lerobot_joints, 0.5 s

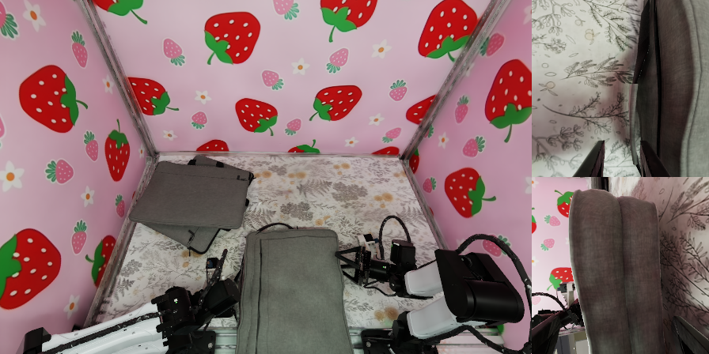R joints -5 89 8 34 -70 45, 221 -172 64, 34 91 -26, -7 -25 -97, 93. L joints -65 36 21 -51 -18 -63, 114 185 67, 45 -23 -87, -2 -97 24, 28. Camera -115 84 879, 65 -2 -76, -1 -100 2
{"right_j1.pos": -5.4, "right_j2.pos": 89.0, "right_j3.pos": 8.2, "right_j4.pos": 34.4, "right_j5.pos": -70.1, "right_j6.pos": 44.5, "right_grip.pos": 99, "left_j1.pos": -64.6, "left_j2.pos": 36.1, "left_j3.pos": 21.5, "left_j4.pos": -51.5, "left_j5.pos": -18.5, "left_j6.pos": -62.9, "left_grip.pos": 30}

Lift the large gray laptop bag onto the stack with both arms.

{"right_j1.pos": 7.0, "right_j2.pos": 101.4, "right_j3.pos": 8.6, "right_j4.pos": 60.9, "right_j5.pos": -60.2, "right_j6.pos": 61.7, "right_grip.pos": 100, "left_j1.pos": -59.8, "left_j2.pos": 45.3, "left_j3.pos": 13.1, "left_j4.pos": -31.3, "left_j5.pos": -16.0, "left_j6.pos": -57.7, "left_grip.pos": 30}
